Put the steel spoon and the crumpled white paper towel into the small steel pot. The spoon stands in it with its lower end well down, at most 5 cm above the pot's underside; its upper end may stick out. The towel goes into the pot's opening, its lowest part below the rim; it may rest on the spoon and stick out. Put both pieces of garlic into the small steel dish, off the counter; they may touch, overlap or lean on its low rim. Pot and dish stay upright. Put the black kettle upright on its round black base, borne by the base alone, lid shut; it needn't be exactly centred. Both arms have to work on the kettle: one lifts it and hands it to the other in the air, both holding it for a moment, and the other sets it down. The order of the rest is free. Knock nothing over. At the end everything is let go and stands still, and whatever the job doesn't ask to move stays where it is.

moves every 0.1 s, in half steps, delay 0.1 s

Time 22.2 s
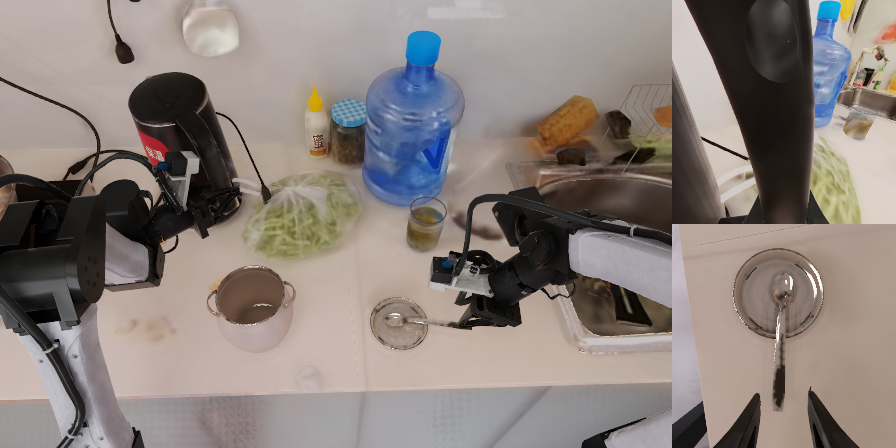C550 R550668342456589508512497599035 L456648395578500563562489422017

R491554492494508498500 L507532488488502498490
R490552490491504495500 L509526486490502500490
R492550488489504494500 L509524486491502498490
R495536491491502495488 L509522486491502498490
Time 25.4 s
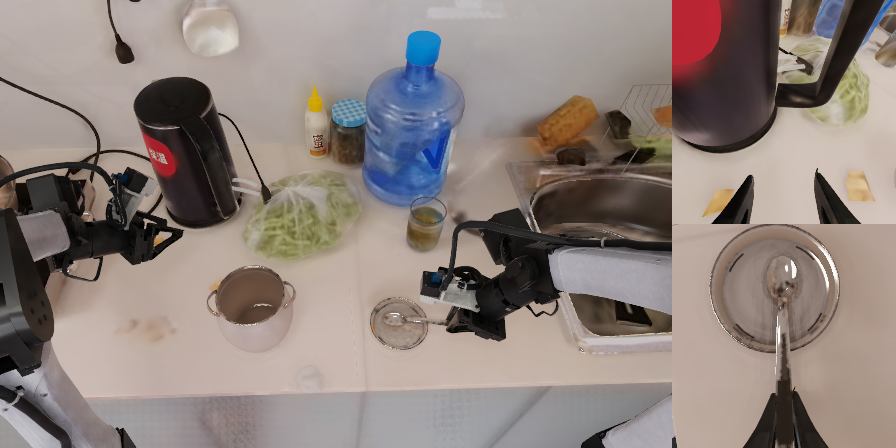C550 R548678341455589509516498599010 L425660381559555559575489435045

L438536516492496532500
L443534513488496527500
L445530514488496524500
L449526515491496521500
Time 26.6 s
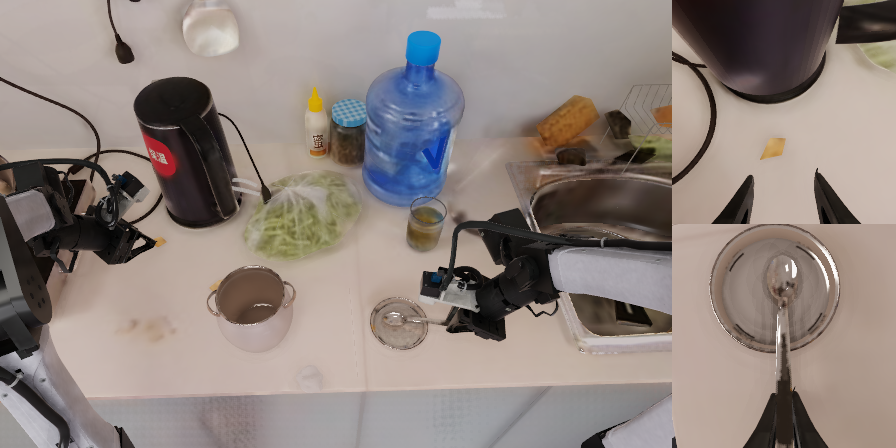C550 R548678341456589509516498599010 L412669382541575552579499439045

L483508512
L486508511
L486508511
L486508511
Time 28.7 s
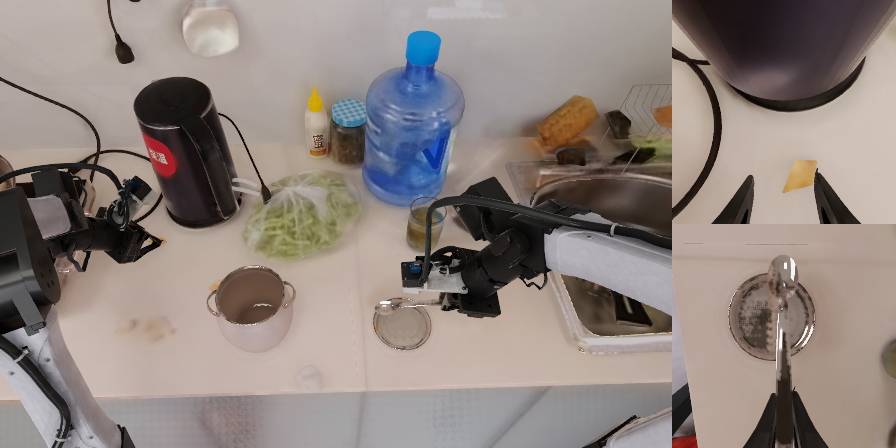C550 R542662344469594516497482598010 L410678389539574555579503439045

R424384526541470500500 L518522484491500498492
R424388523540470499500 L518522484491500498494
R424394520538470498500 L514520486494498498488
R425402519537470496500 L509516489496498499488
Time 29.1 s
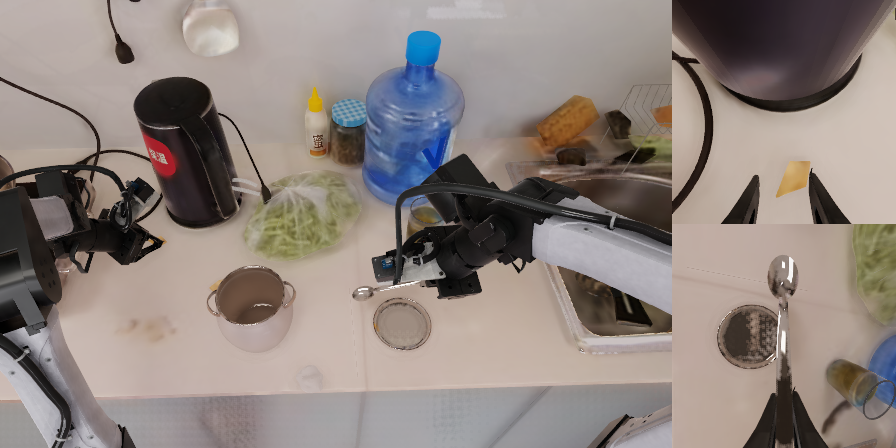C550 R532649347472592529479465591010 L411679389540574554579501439034

R426406517535470495500 L504510493497498500488
R426404517535470495500 L502510491494500501488
R426402517535468495500 L502510491494500501488
R425402516537468496500 L504510493496500502494
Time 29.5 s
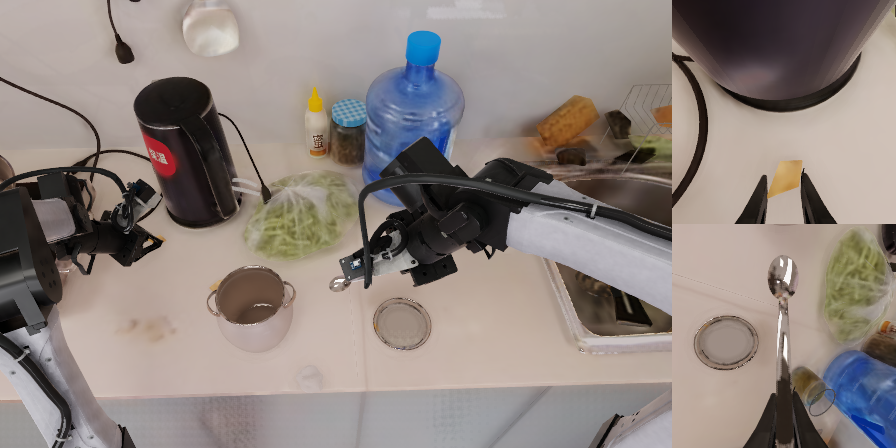C550 R521639350475589538462454580010 L412679389540574554579501439024

R423404515538468495500 L502508494497500500494
R423408512536468494500 L504508493496500502494
R420416509536466491500 L504508493497500500504
R423424509536468491500 L502508494
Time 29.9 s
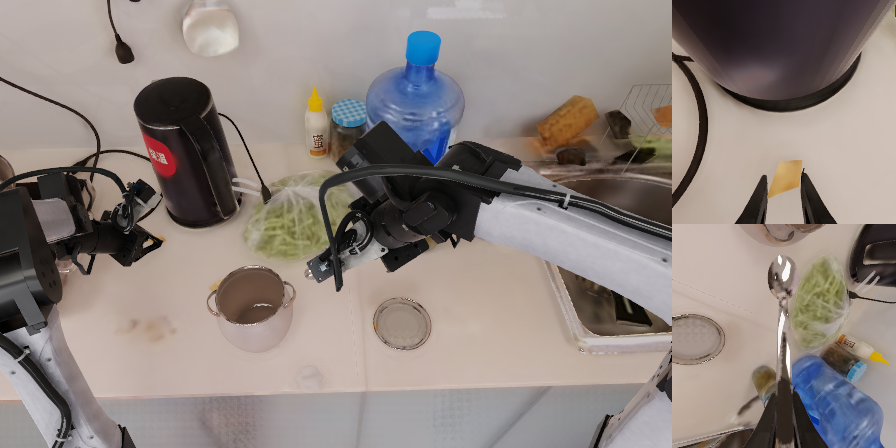C550 R509630353475583549446446564010 L412679389540574554579501439024

R442438504528476494500 L502506494
R449448502525478497500 L502506494
R450454501524480499500 L504506495
R447456498523478501500 L504506495
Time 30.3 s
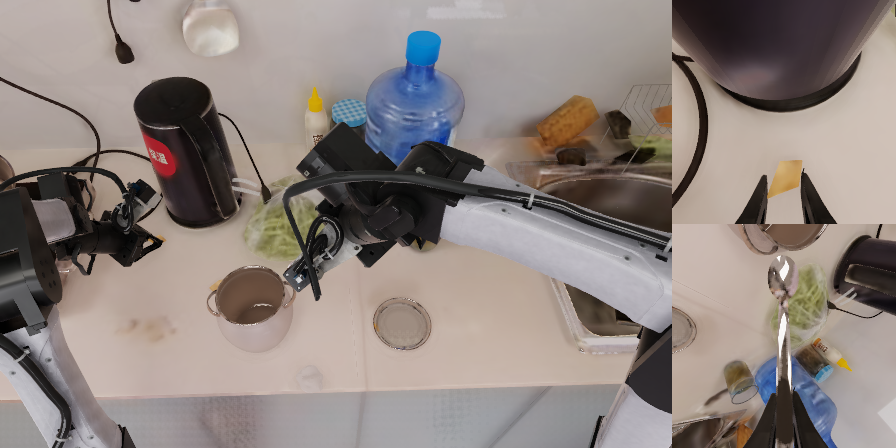C550 R501627354477578558432445548010 L412679389540574554580501439024

R450456498519480502500 L502506494
R457456499516484505500 L502506494
R461456497514488509500 L504506495
R463458495512488510500 L504506495
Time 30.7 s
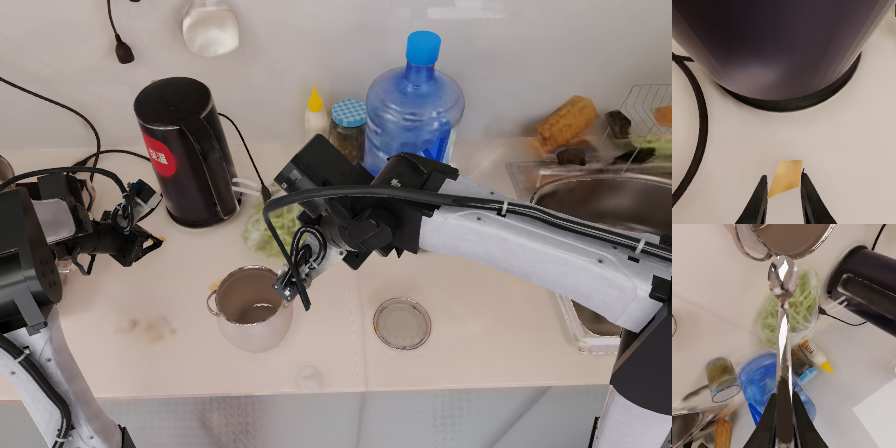C550 R496628355478576562426446539010 L412679389540574554580501439024

R463458495511488512500 L504506495
R464460494510488510500 L502506494
R464462494508488509500 L504506495
R468460492507490511500 L504506495
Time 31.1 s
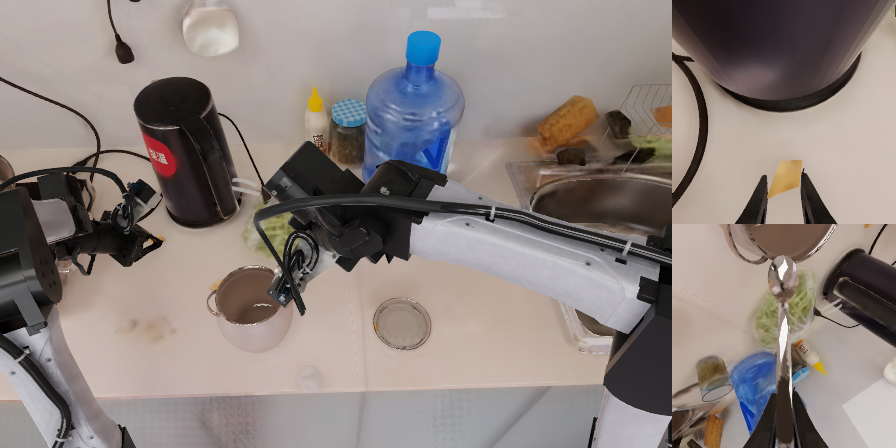C550 R494628355478574564423447535010 L412679389540574554580501439024

R472456493506492515500 L502506494
R475454493504494517500 L502506494
R477454494503494518500 L502506494
R478454492503494518500 L504506495
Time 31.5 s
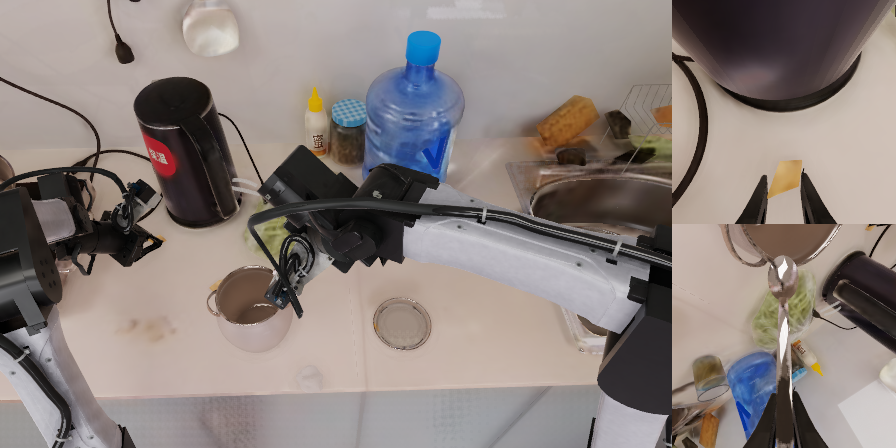C550 R493629355478573565422447534010 L412679389540574554580501439024

R478456492502494517500 L504506495
R482460490501494514500 L504506495
R488470490501494511500 L502506494
R492480491499496507500 L502506494
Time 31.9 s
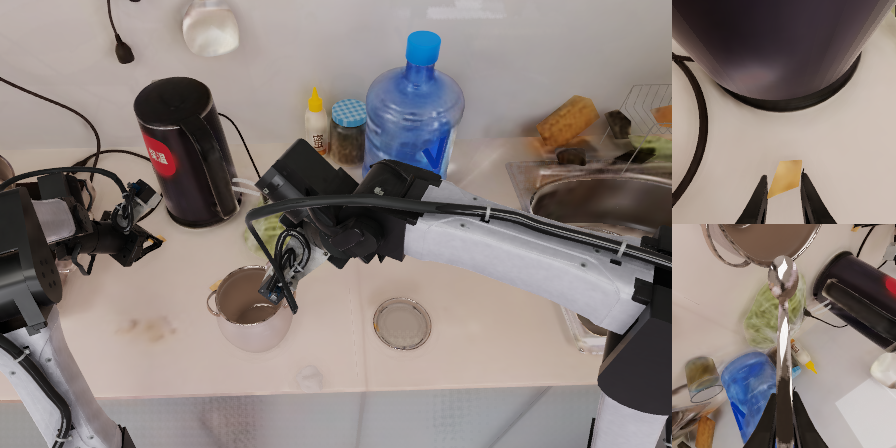C550 R491626355475571565424444532010 L412679389540574554580501439024

R498484493499498507500 L504506495
R501484496 L502506494
R504486498 L504506495
R504492498 L504506495
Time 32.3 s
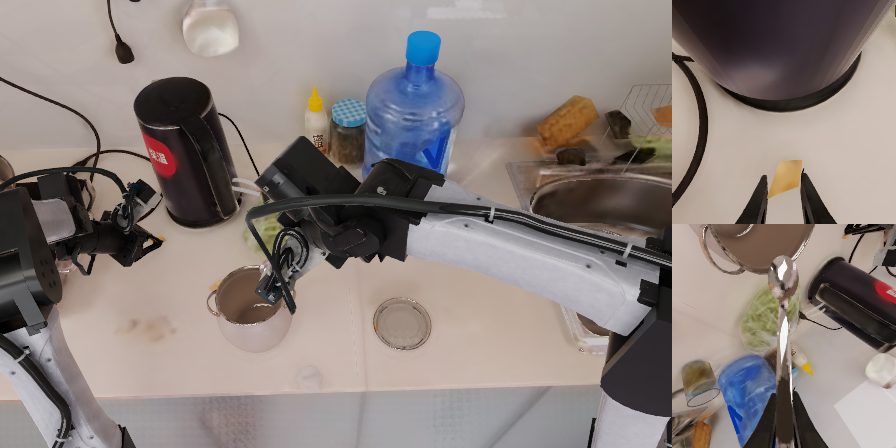C550 R490624354472571565425442531010 L412679389540574554580501439024

L502506494
R502504501 L504506495
R502506501 L504506495
R502506501 L502506494
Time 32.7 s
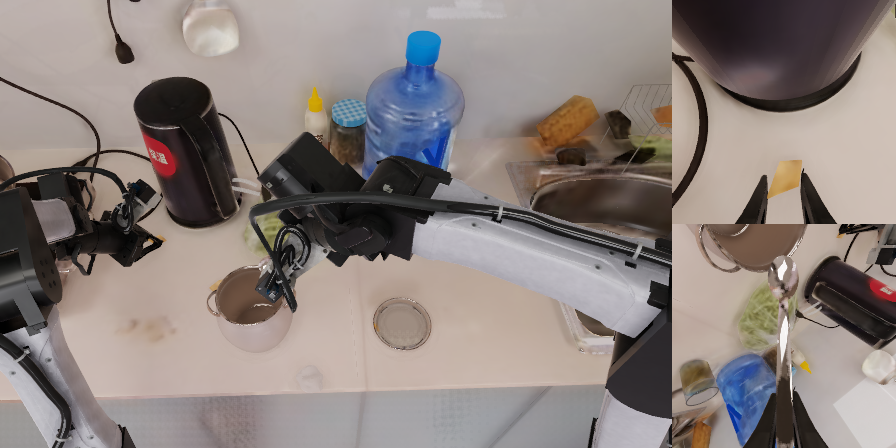C550 R490623354471570565425441530010 L412679389540574554580501439024

R502506501 L502506494
R502506501 L504506495
R502506501 L504506495
R502506501 L502506494
R502506501 L502506494
R502506501 L504506495
R488518498501498493500 L502506494
R474530494500496487500 L502506494
R458546491504492480500 L504506495
R445560491504490473500 L504506495
R444564493507488467500 L502506494
R447560495509488466500 L502506494
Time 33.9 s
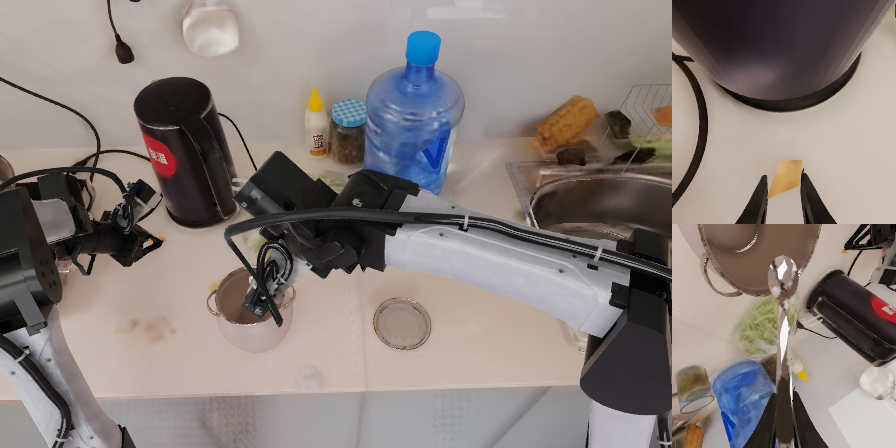C550 R483629351473572564420446527010 L412679389540574554580501439024

R448554497512486463500 L504506495
R451554496512484460500 L502506494
R460550498513480456500 L502506494
R469546500514478452500 L504506495
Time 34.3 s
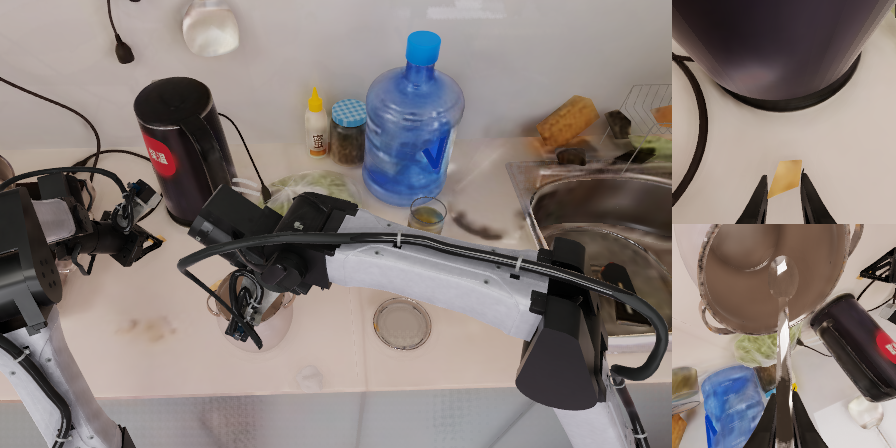C550 R475637349480575563410460519010 L412679389540574554580501439024

R476544501515478450500 L504506495
R474546500516478451500 L502506494
R477546499515482460500 L502506494
R480546499512484466500 L502506494
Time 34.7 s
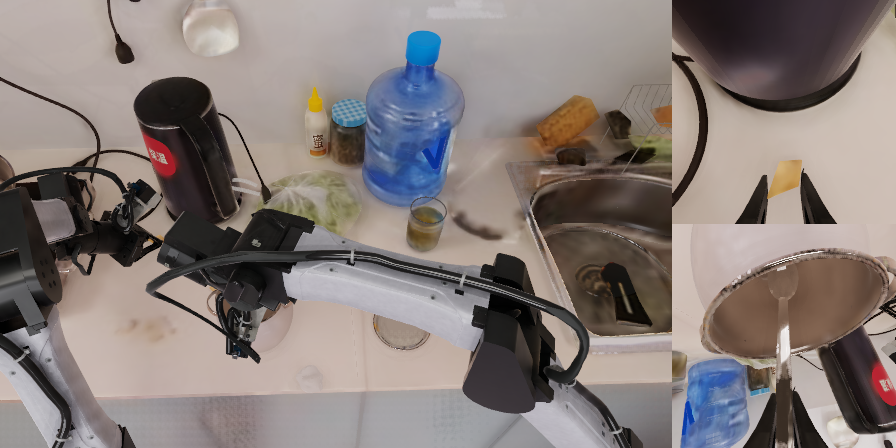C550 R470645348490575565402482506010 L412679389540574554580501439024

R484544500509490476500 L502506494
R486542501508494484500 L504506495
R490534502506496487500 L504506495
R493526502505498491500 L502506494
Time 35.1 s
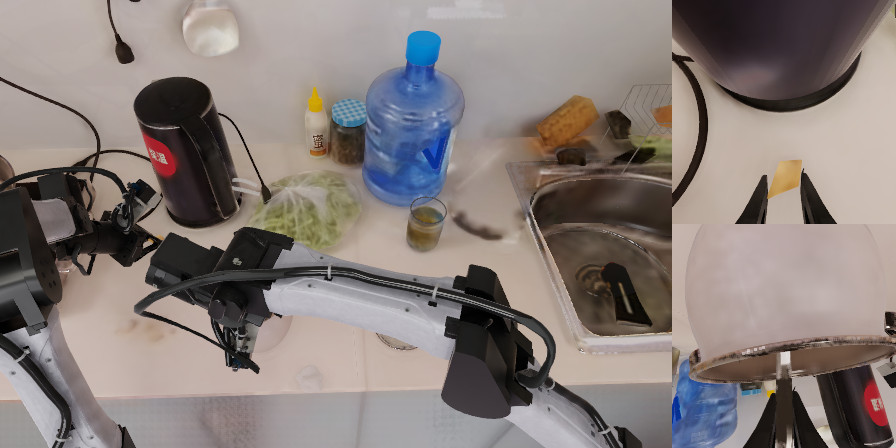C550 R469648347493574566401488503010 L412679389540574554580501439024

R495522503505498491514 L502506494
R496520505505498491514 L504506495
R496520505505498491509 L502506494
R497520503505498491500 L502506494
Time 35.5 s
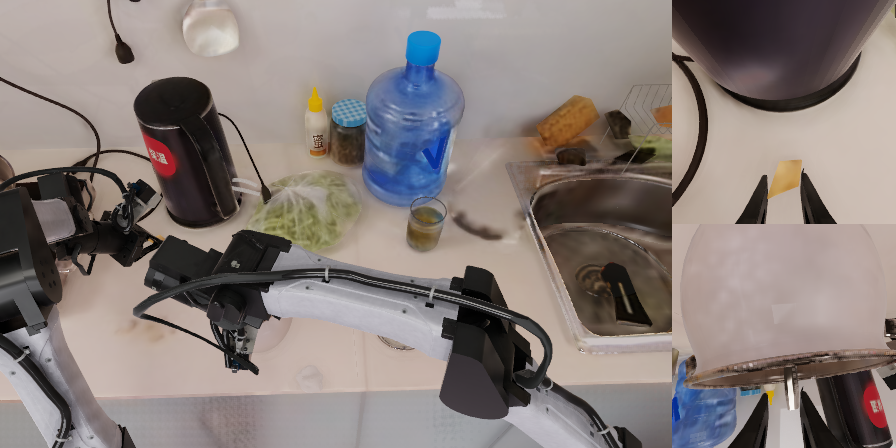C550 R468649347493574567401488503023 L412679389540574554580501439024

R496518502504498493500 L504506495
R497510500 L504506495
L500488497499500502500
R499496502 L496470499503500503500
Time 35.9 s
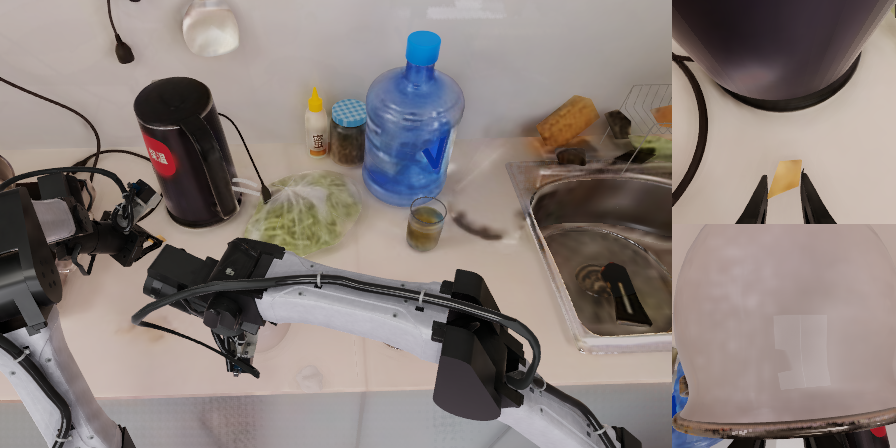C550 R468652347495573568400492502023 L412679389540574554580501439024

L494446492
L487422487507500504500
R499484494500500503500 L501404486512500507500
R496464489502500507500 L516386493521502506500
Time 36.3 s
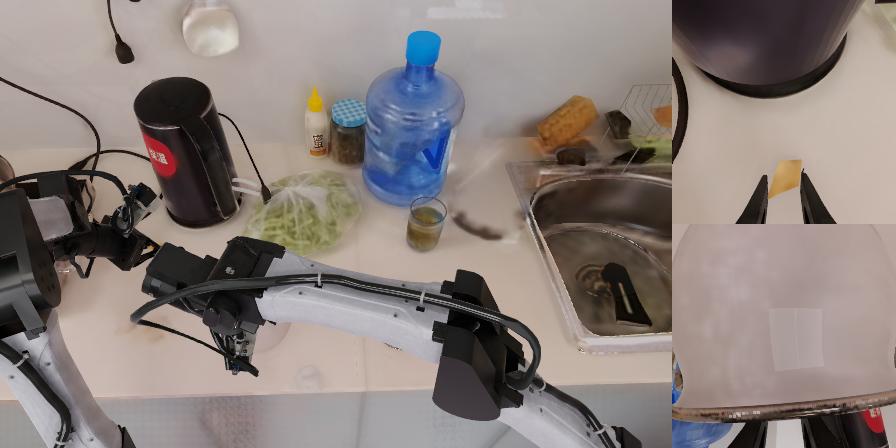C550 R467651347494573568400491501023 L413678383540578548580496440024

R501446480503504513500 L532384495522502505500
R507432475503508518500 L549390496520504504500
R531430481498520524500 L559404494517502501500
R550418489495534535500 L562410494516500500500
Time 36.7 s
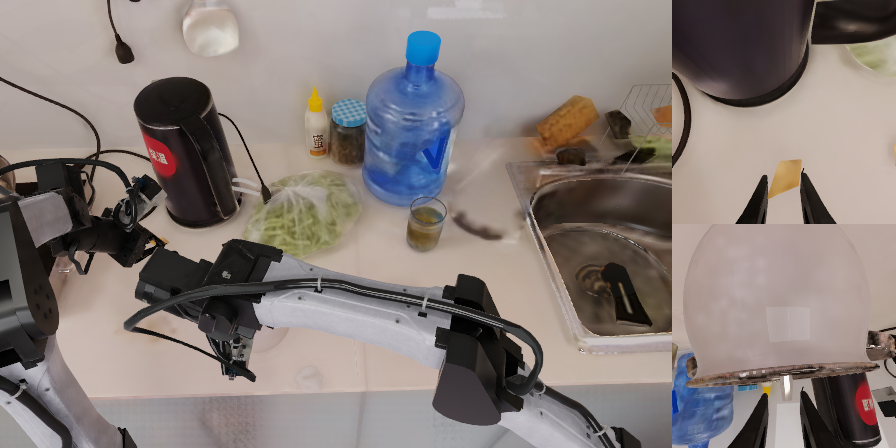C550 R467649345494573569400490501023 L420668379539578549579500438024

R572418500491544542500 L562412494516498500500
R587432507487548544500 L563414495514498499500
R594456512484550541505 L565416496515496497500
R597472520481552542505 L567418498515496497500
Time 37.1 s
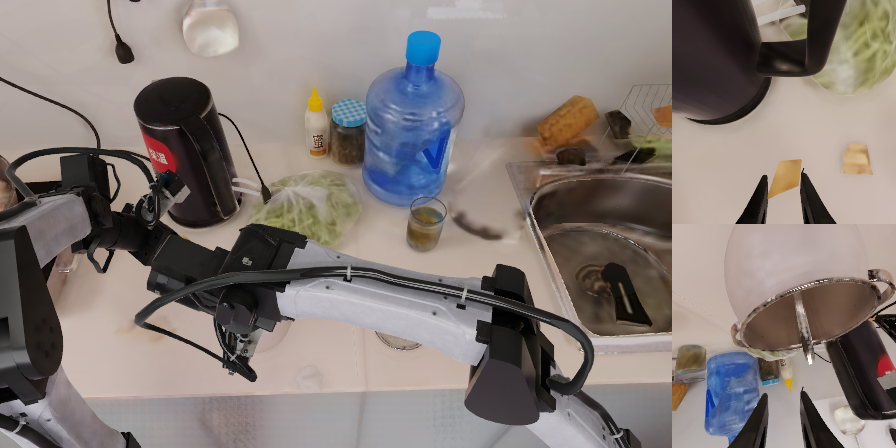C550 R478639343496574567405476521025 L434661374539578549578501437024

R596482522481552542500 L567420500513496497500
R594484518481550542500 L566418505513496497500
R591484515481550542500 L567420506513494497500
R592484514480550543500 L568418509513494497500
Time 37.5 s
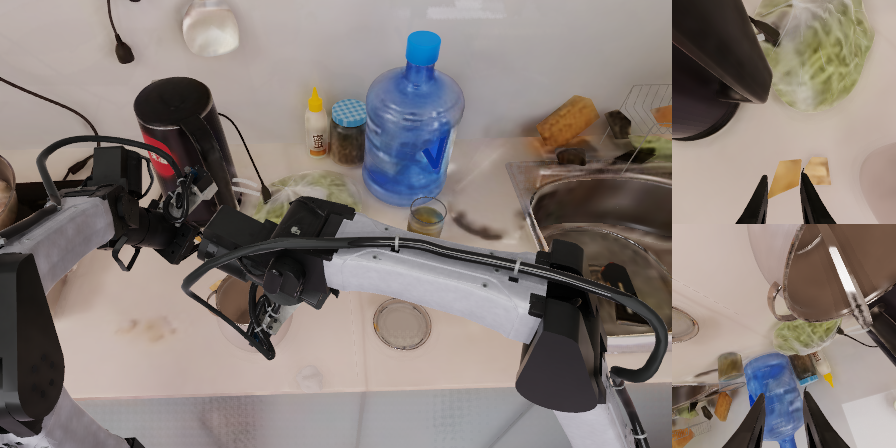C550 R490639347501577563416466542027 L445657372539579547577501436023

R592488514480550543505 L569416510513494497500
R594490512480550540505 L570412516514494496500
R592490511480550540500 L571402524518494494500
R588492510480550540500 L572394528521492494500
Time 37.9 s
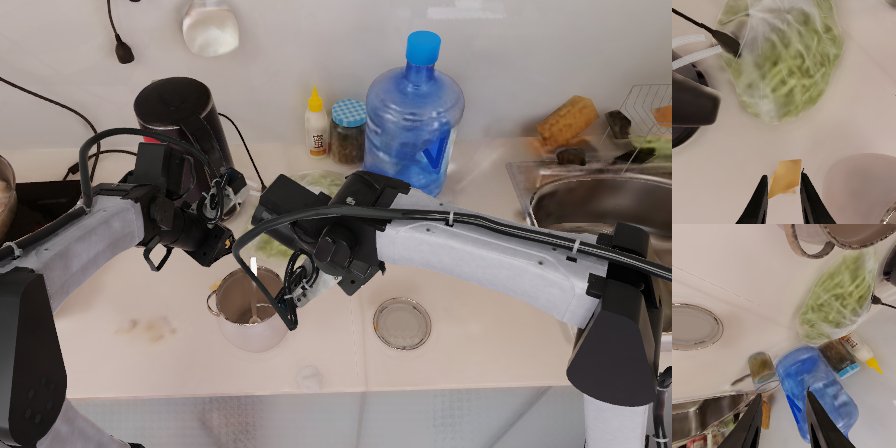C550 R504639351503582557434459563032 L458655368537582543576499436023

R589494508481548542500 L575396525521492494500
R587494507481548542500 L576400521519492492500
R589494505480548540505 L575410515519492492500
R584496504481548542505 L576416511519492490500
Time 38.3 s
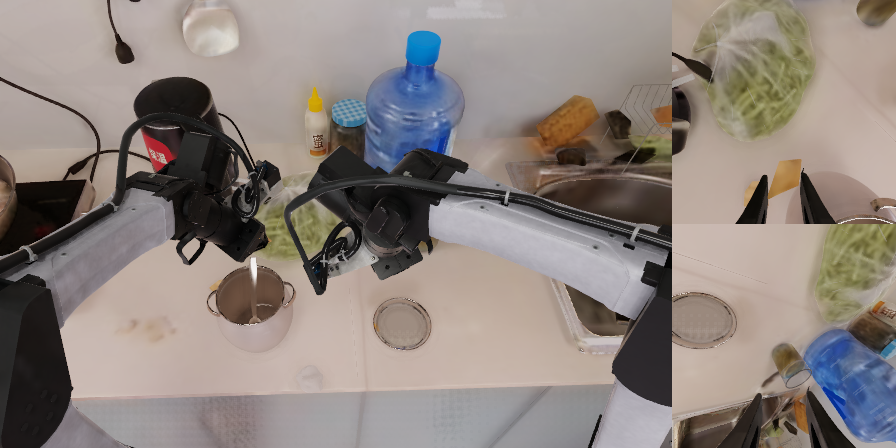C550 R519639355503586550458456579033 L471651367536583542576500435023

R584498504481548542500 L577428506517492488500
R584498502480548540500 L579430505517492488500
R581496502483546540500 L577436504519492487500
R578498499483546540500 L580442503520492485500
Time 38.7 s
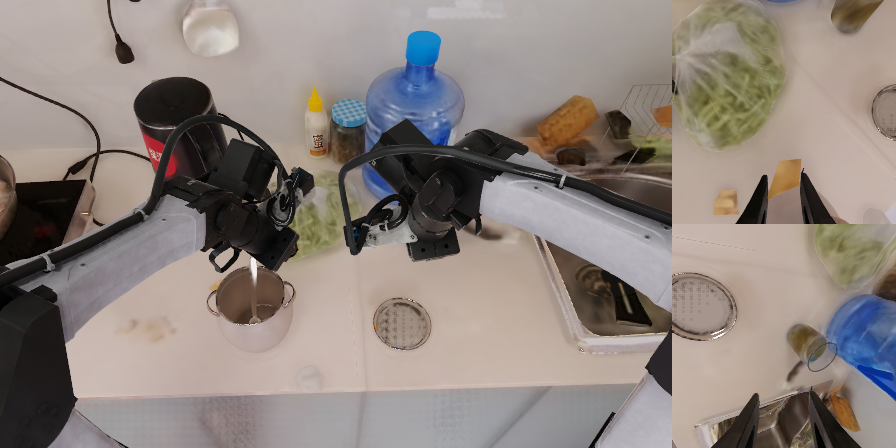C550 R535639360502590543489458590037 L485650361535584542576501435023

R578498499483546540500 L577454498517492486500
R575498500483546540500 L573468490514492486500
R575498500483544540500 L568482483512490489500
R574498498484544541500 L563494477509490489500
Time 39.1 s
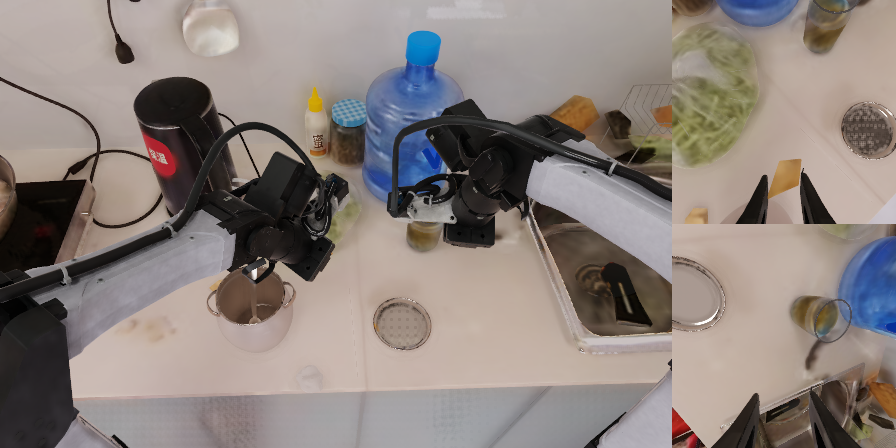C550 R550640364498593536516464592037 L498650357537581546576502435023

R572496497484544541500 L563500477506490489500
R569496495484544541500 L562504478506490489500
R569496495484544541500 L563506477506490489500
R568496493483544543500 L563506477506492489500
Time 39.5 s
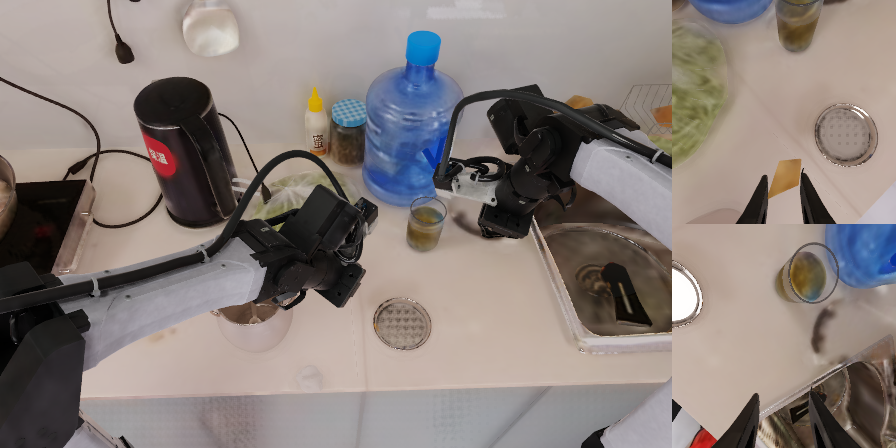C550 R562640367493594532539473588037 L507654350537580547577502436023

R565494494484544541500 L563508477507492488500
R557494497484544541500 L562508478507492488500
R546492501487538538500 L560514477505492488500
R535492505491530534500 L556516482505490488500
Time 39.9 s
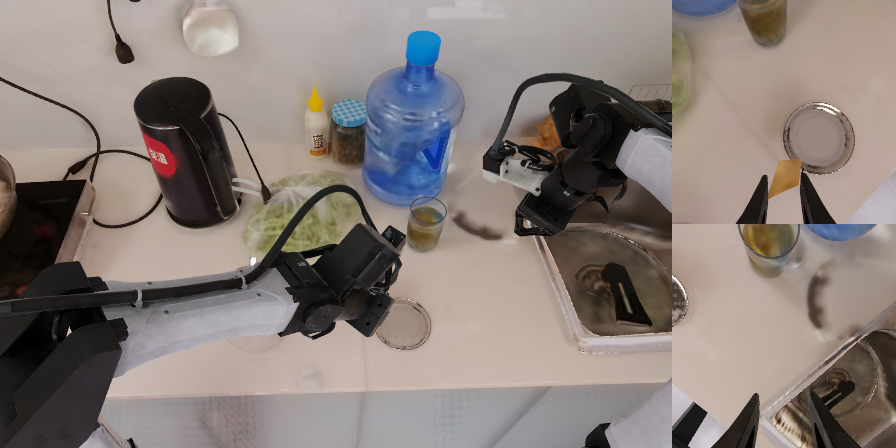C550 R578641368486595526564488576037 L518661342538579548577502436023

R516490503496520527500 L541504495505490488500
R500488500498512522500 L533504501505492488500
R491488498499508517500 L531502507506492487500
R491490498499508514500 L529506506506496489500
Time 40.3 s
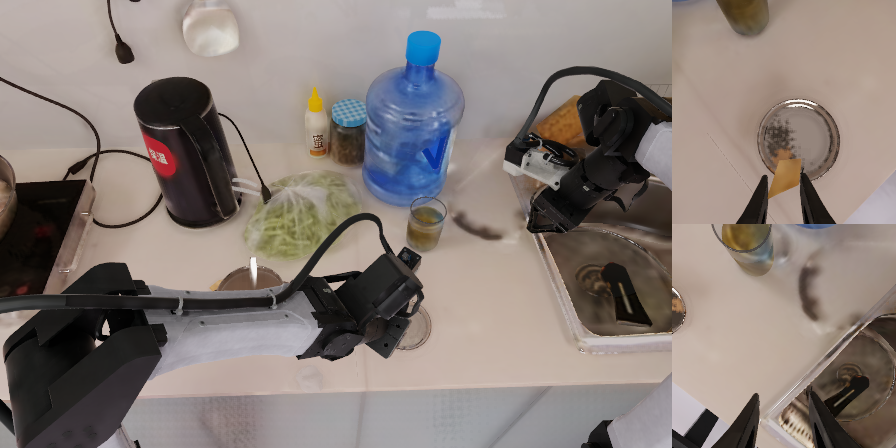C550 R581641369482595526569494572037 L522666339538578550578502438023

R493490496500508513500 L525506505505496491500
R495490496500506513500 L521500509505496491500
R495490496500506513500 L520494511503496490500
R495490496500506510500 L517492514503498490500
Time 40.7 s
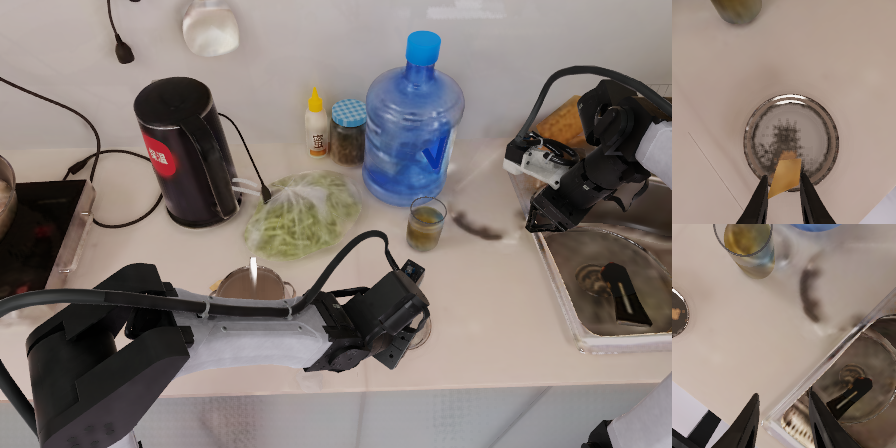C550 R581641369480595525570496571037 L524672337537578550579502439023

R495492496501504506500 L517492514503498490500
R497492497 L518492512503498490500
R498492499 L518494512503498490500
R501494498 L518488512503500490500
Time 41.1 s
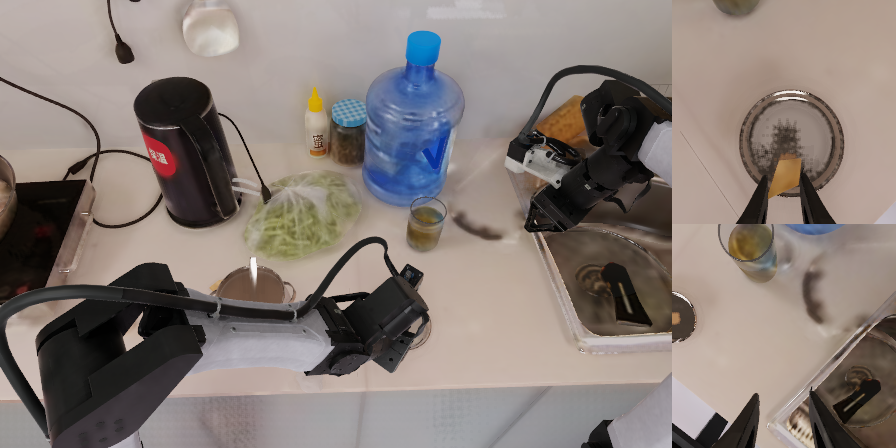C550 R580641369477594525572499570037 L524674337537578551579502439023

R501494498 L517482514505500491500
R501494498 L519476515505500491500
R501494498 L519474515505500491500
R501494498 L520474514505500491500
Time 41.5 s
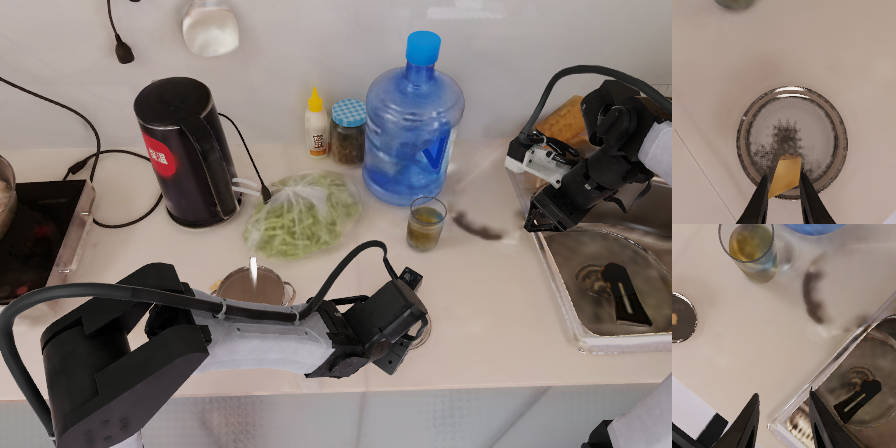C550 R580640369477594525572499570037 L524675337537578550579502439023

R503496500 L520474514503500490500
L520474514503500490500
L515476513504500493500
L515478510504500493500
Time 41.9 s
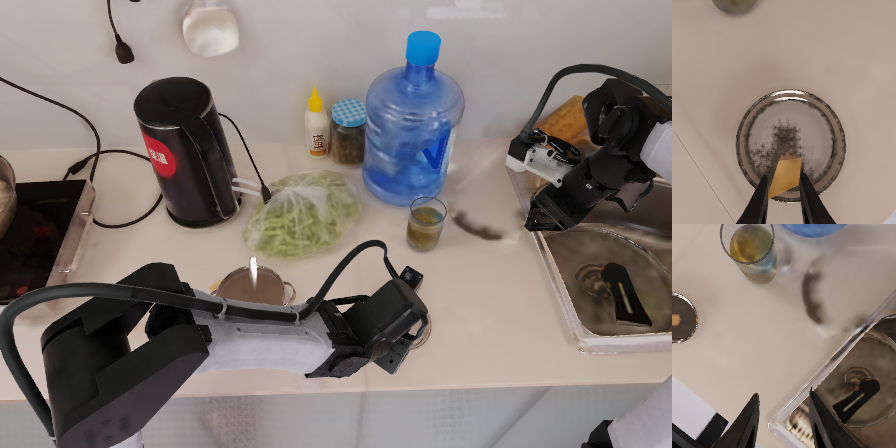C550 R580640369477594526572498570037 L524675337538577551579502439023

L516480508504500493500
L511484506
L506490502
L503494500
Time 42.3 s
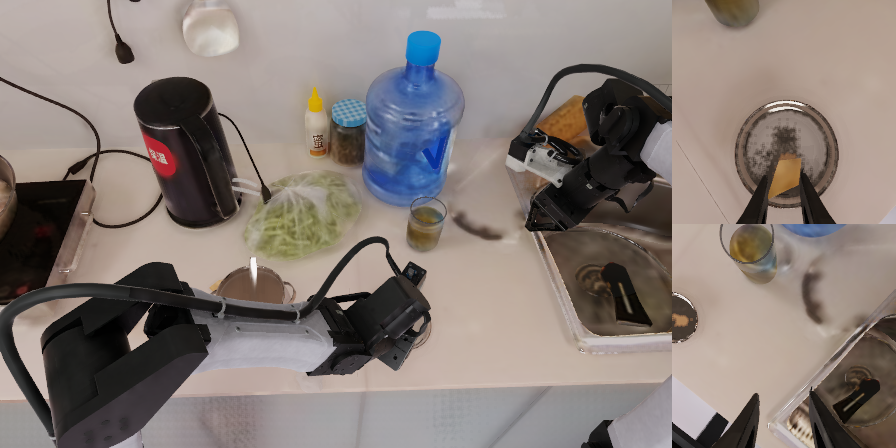C550 R580640369477594526572498570037 L526673338539576552579501439023

L503494500
L502494501
L502496501
L502496501
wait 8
L498510499
L497522497
L491536495
L484554492496500507500
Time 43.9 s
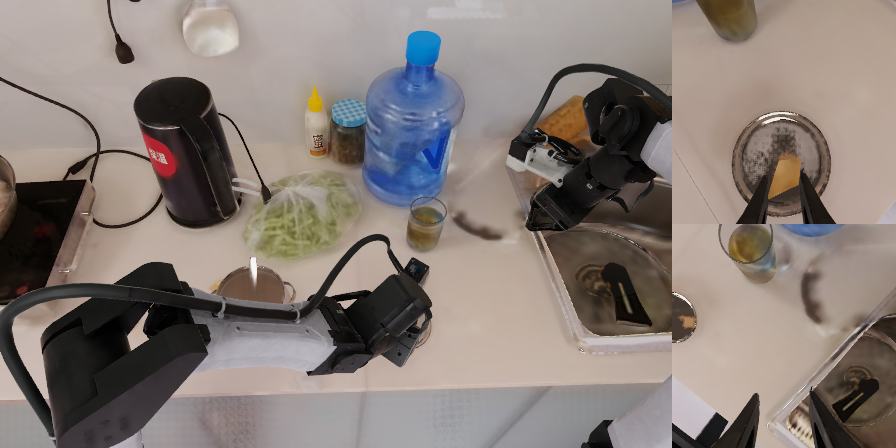C550 R580640369478594526572498569037 L529671339543572554579498439023

L477560487493500512500
L471564484490500515500
L470560483490500515500
L470558483490500515500
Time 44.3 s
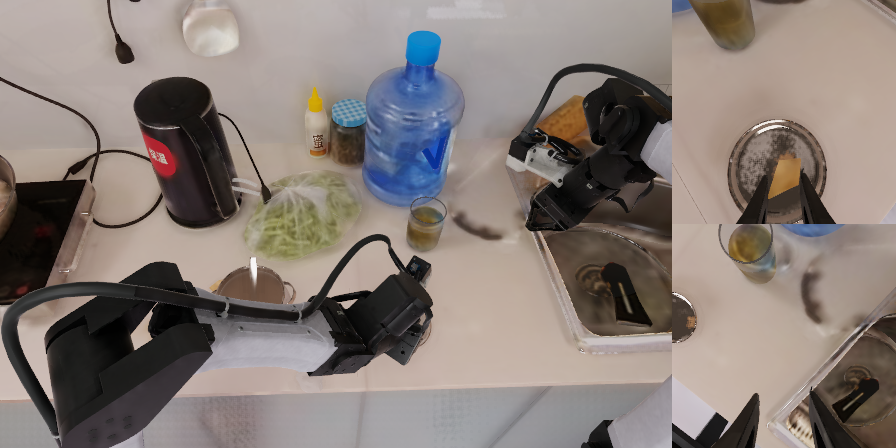C550 R580640369478594526572498569037 L530670340545571555579497439023

L470558483492500516514
L470558483493500515510
L475548487493500512500
L485528493496500507500
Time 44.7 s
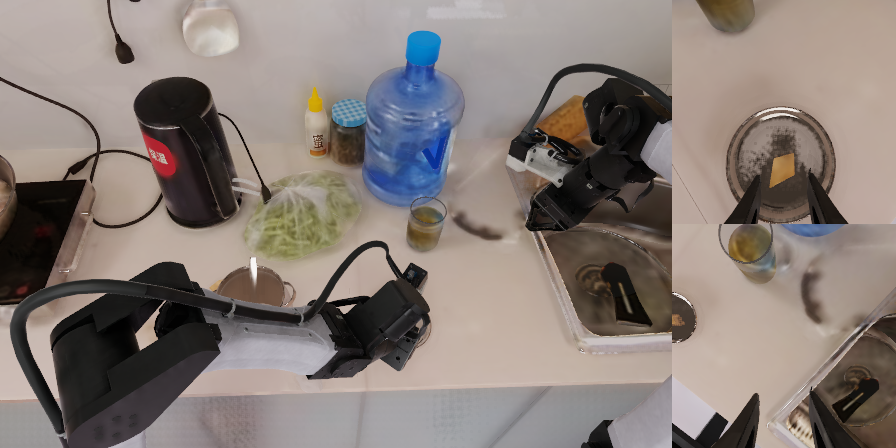C550 R580640369478594526572498569037 L527677338541575552579499439033

L496508499
hold
L497502500
L503484503501500498500
L511468506504500495500
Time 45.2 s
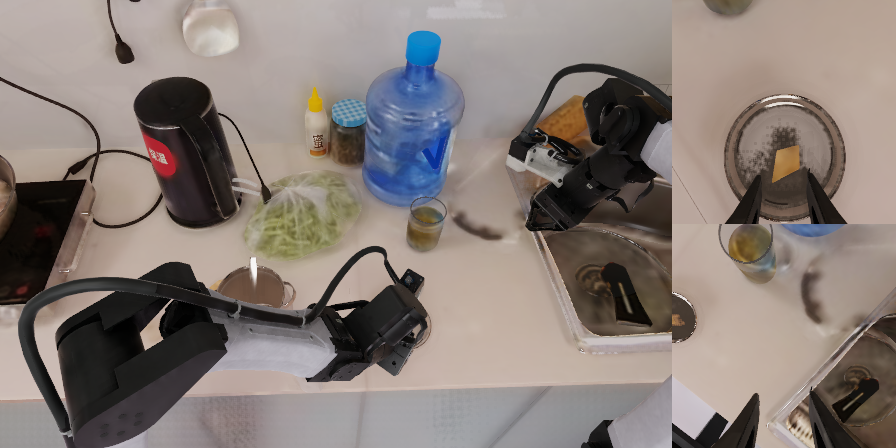C550 R580640369478594526572498569037 L526678338540575552579500439033

L514442509504500493500
L517416511506500489500
L503400503496490492509
L494390495489482494509
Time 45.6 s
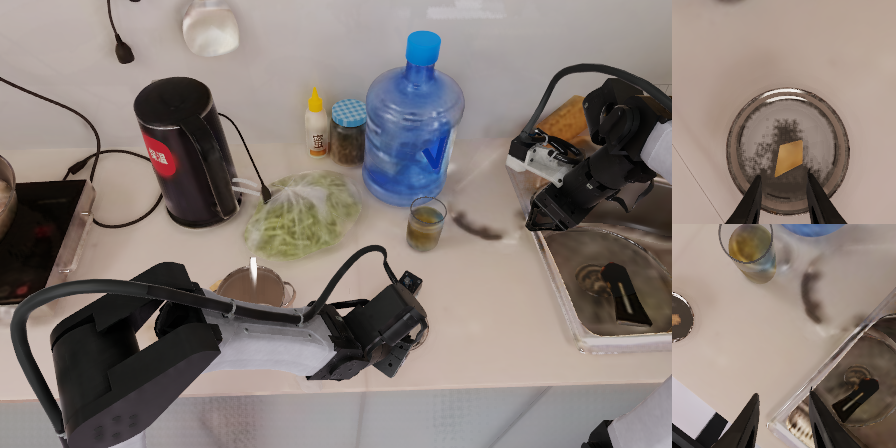C550 R580640369478594526572498570037 L522677336534581548579503439037

L483396489486476491513
L477410484486472489509
L467428478485472490511
L466438475485472490508
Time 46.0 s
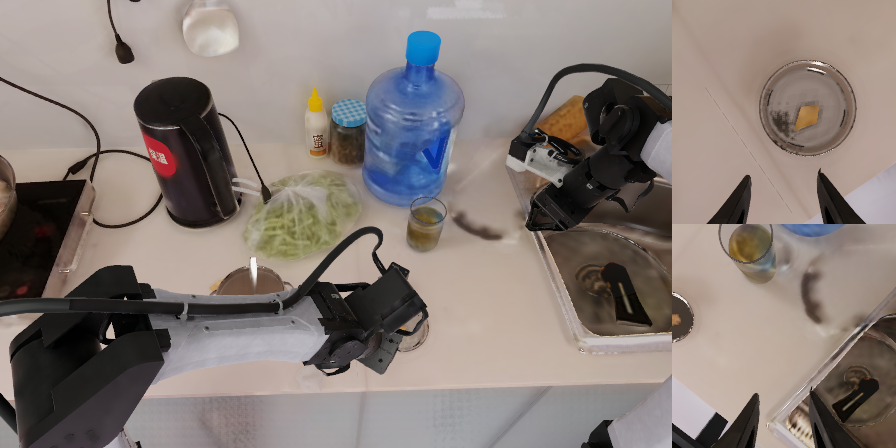C550 R580640369478594526572498570037 L514670331523588542585503448051

L465442474485472490511
L463446475485472490508
L462454474485472490507
L460462473485472493500
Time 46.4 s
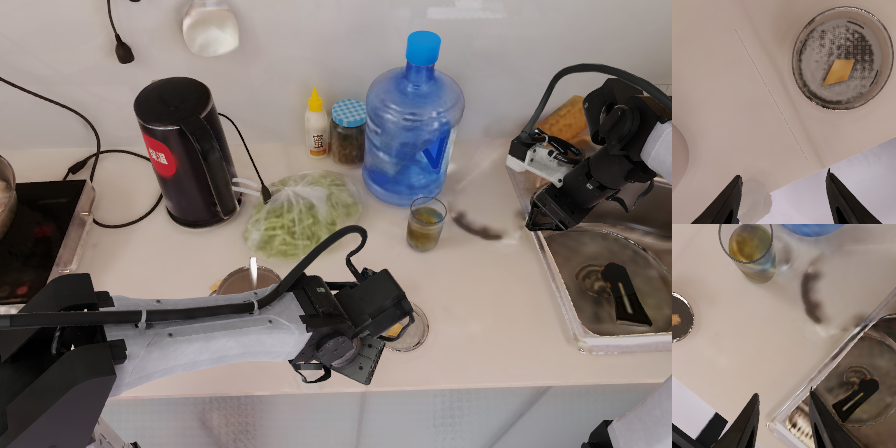C550 R580640369478594526572498570037 L503667323511594532591503460066

L474470484491478492500
L477480484491478492500
L474488484489480494500
L470492480490480497500
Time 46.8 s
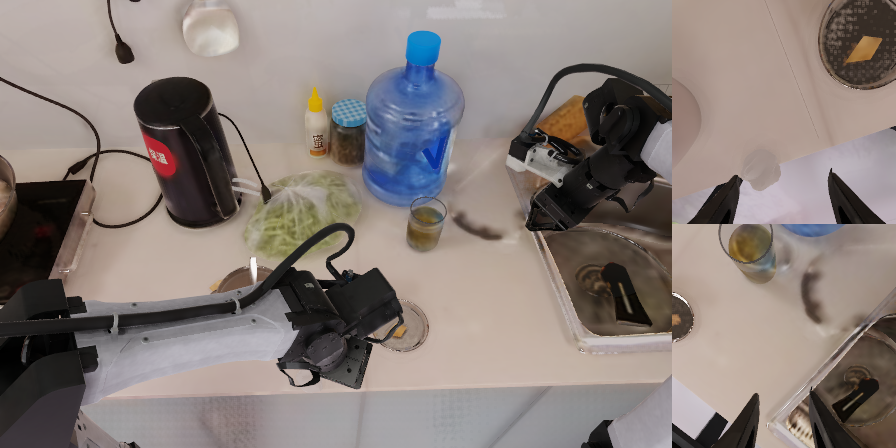C550 R580640369478594526572498570037 L498666319507596526595502469067

L476490485490484497500
L482490488494486495500
L486490491497488495500
L488492490497490495500
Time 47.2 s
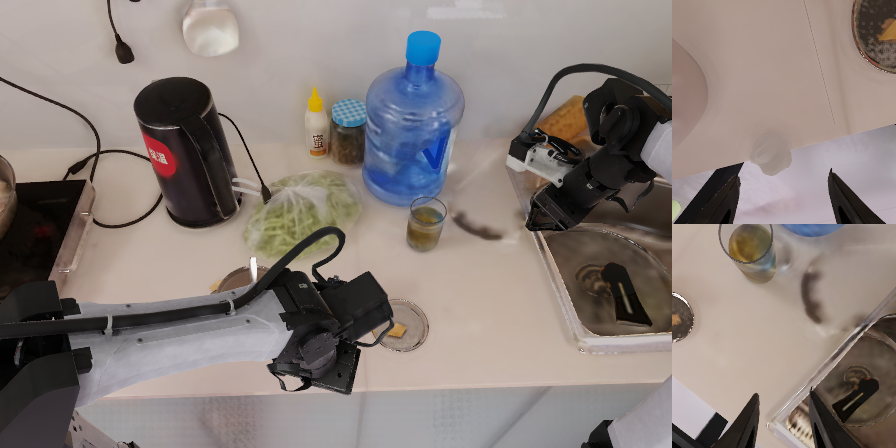C550 R580640369478594526572498570037 L494668317504598521597502474067

L489492491497490495500
L489492491497490495500
L488492493497490495500
L491488495499492494500
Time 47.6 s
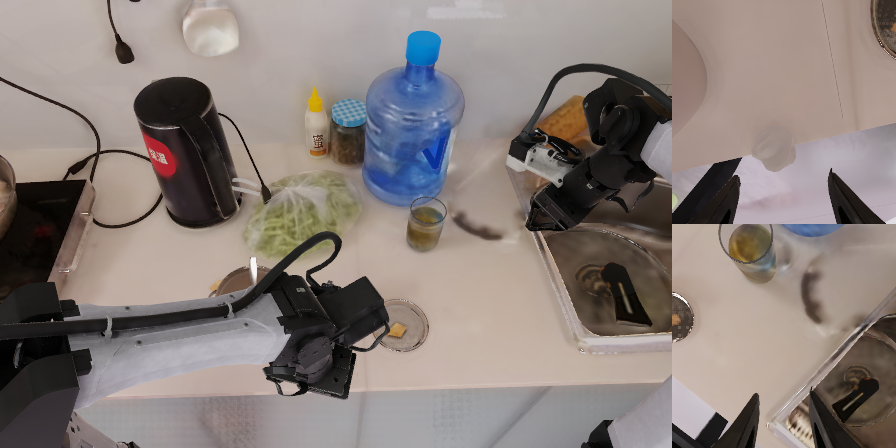C550 R580640369478594526572498570037 L493669315503598518597502477067

L494486501501494496500
L497484503502496494500
L500484503502496494500
L499484504502496494500
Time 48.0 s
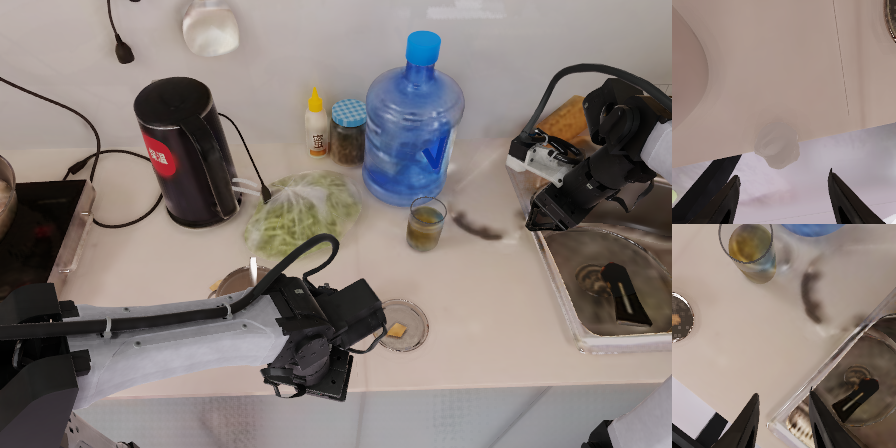C550 R580640369478594526572498570037 L492670314502598517598502478067

L499484504502496494500
L500486503502496494500
L499492502
hold
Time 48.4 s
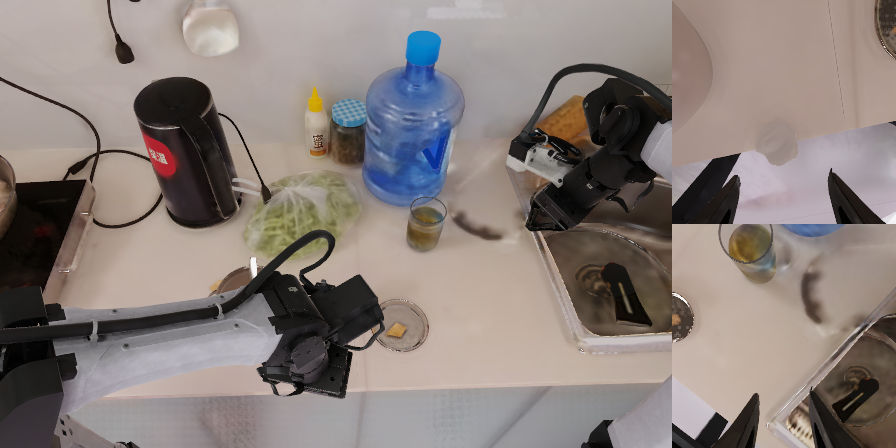C550 R580640369478594526572498570037 L492668315505598519598499480067

hold
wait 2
L496520502
L492538506
L491552508
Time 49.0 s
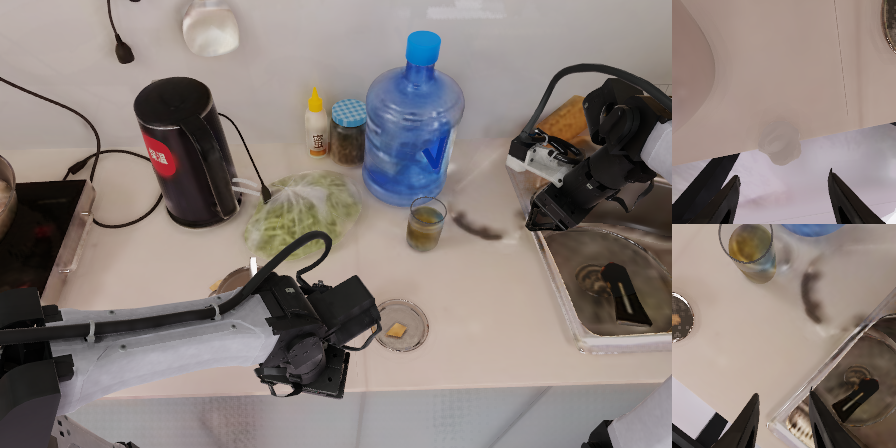C550 R580640369478594526572498570037 L491670315504598518598499481067

L495556509
L498554506499504504500
L497552503496506507500
L499536502498506506494
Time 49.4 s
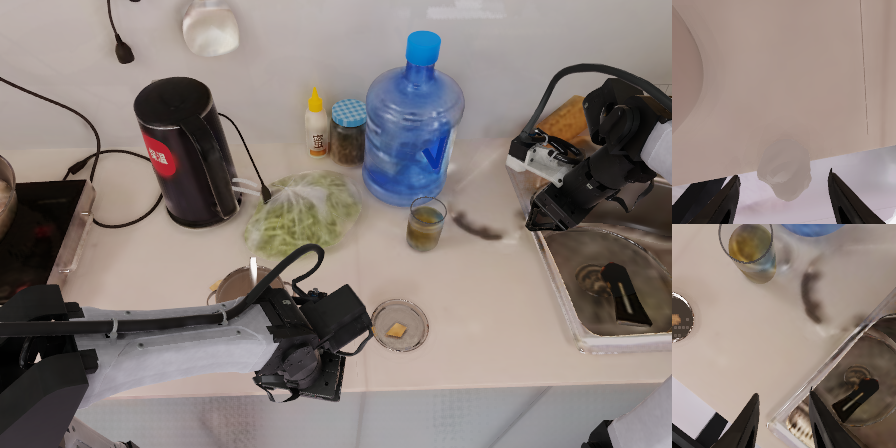C550 R580640369478594526572498570037 L490676316505598519598498482067

L500522500499504504494
L502514501499504504490
L502512501499504504493
L502512501
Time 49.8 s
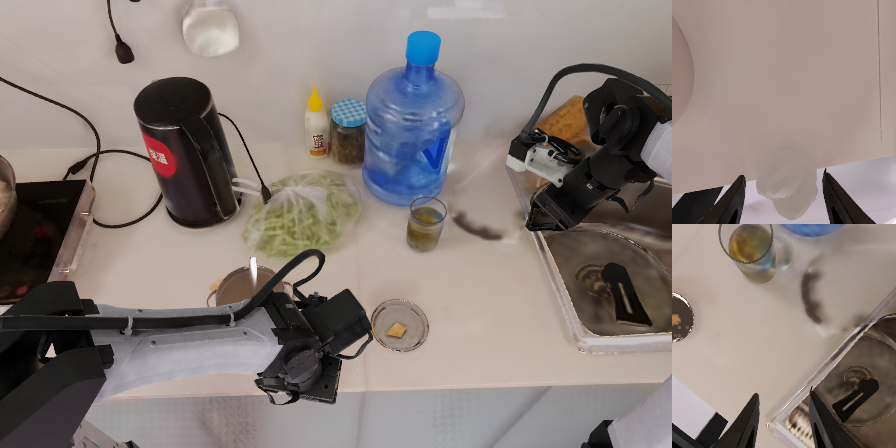C550 R580640369478594526572498570037 L490679316505598519598499481057

L503512503
L503508503
L505504504
L505498504501502498494
